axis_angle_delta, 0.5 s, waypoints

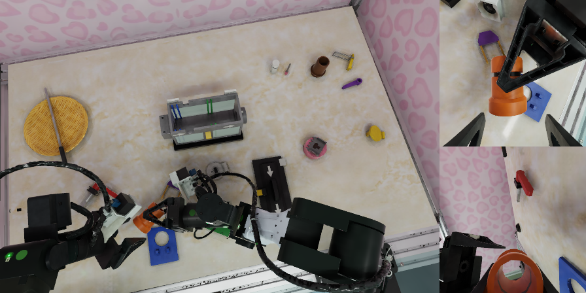R 214 153 78, 19 96 -23, -18 -19 -96, 39. L 190 194 102, 8 -59 -81, -83 -49 28, 64. Camera 156 3 767, 27 -6 -96, -21 -98 0

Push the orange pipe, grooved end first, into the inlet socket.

right position: 0.0 0.0 0.0; gripper: 2.7
left position: 1.1 -1.4 -2.2; rotation: -0.10 -0.47 0.88 2.3; gripper: 6.3
